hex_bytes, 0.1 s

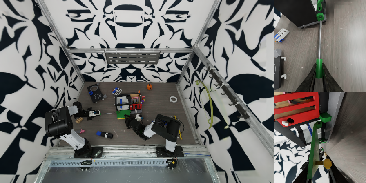R -88 809 378, -61 32 73, 0 92 -40, 30. L -345 851 425, 63 70 33, 10 36 -93, 17. Camera 891, 1 77 63, 100 -1 0

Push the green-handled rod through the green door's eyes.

800800800800800800FFF800800800800800800FFF
